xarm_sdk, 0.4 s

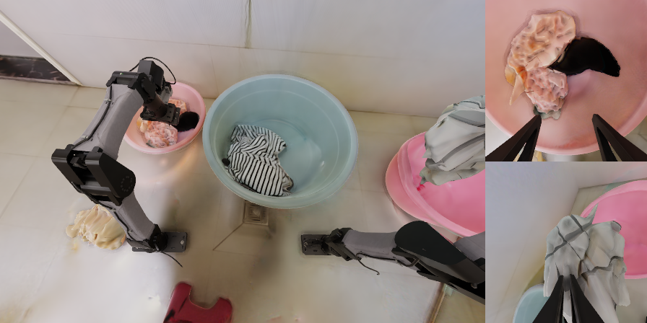R 268 -561 428, 56 -48 -67, -83 -27 -49, 10. L 454 312 166, 24 13 -96, -8 -98 -16, 76. Camera 56 -3 728, 37 2 -93, 2 -100 -1
right.set_servo_cartesian([267.8, -560.9, 428.2, -144.1, -33.7, -93.6])
right.set_gripper_position(92)
left.set_servo_cartesian([454.1, 312.2, 166.0, -170.8, -13.1, -6.9])
left.set_gripper_position(700)

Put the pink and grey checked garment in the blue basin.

right.set_servo_cartesian([256.1, -622.4, 420.4, -142.9, -34.8, -102.0])
right.set_gripper_position(0)
left.set_servo_cartesian([450.2, 327.9, 138.1, -168.9, -8.6, -7.0])
left.set_gripper_position(703)
